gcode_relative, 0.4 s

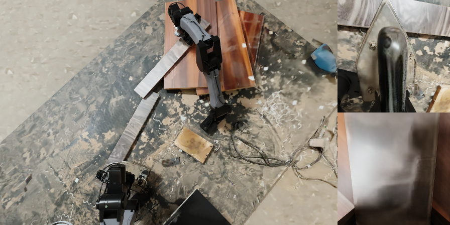R 417 -536 63, -11 -35 -93, -99 -2 13, 79. L 114 212 168, 16 -12 -98, 38 -91 17, 24. Camera 61 -2 1062, 14 -14 -98, -72 -69 0

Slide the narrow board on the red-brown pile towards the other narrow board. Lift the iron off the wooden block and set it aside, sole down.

T1 G91 G1 X-4.1 Y17.3 Z-10.3 A0.8 B1.6 C0.3 S72.3
T2 G91 G1 X18.0 Y97.1 Z-8.3 A6.0 B-0.5 C1.8 S9.8
